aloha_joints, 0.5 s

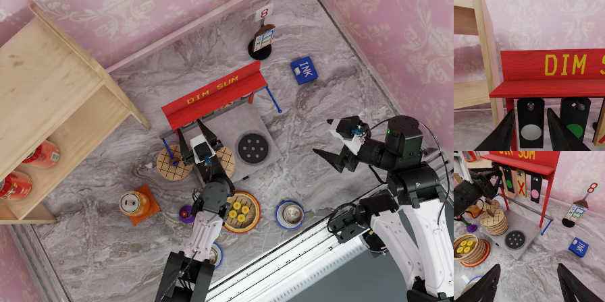R joints -17 40 43 -44 -41 -30, 235 -264 243, 74 45 -49, 52 -85 1, 77. L joints -47 118 61 73 -43 11, 431 3 243, 98 -6 21, -6 -100 0, 45. Camera 186 39 1144, 15 -9 -98, -51 -86 0
[-0.827, 2.063, 1.058, 1.282, -0.753, 0.195, 0.48, -0.299, 0.705, 0.751, -0.768, -0.710, -0.527, 0.82]

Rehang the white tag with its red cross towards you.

[-0.820, 2.077, 1.075, 1.271, -0.748, 0.182, 0.22, -0.299, 0.705, 0.751, -0.768, -0.710, -0.527, 0.83]
